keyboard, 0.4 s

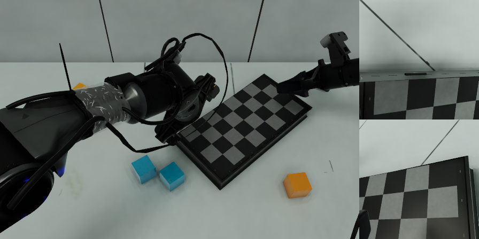R 265 531 503, -72 61 33, 65 42 63, 100. L 21 526 403, 18 89 42, 64 -43 63, 100. Camera 619, -1 80 60, 100 1 0

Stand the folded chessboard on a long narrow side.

R> a30 f10 w29 q2 L> a7 f20 s8 q2
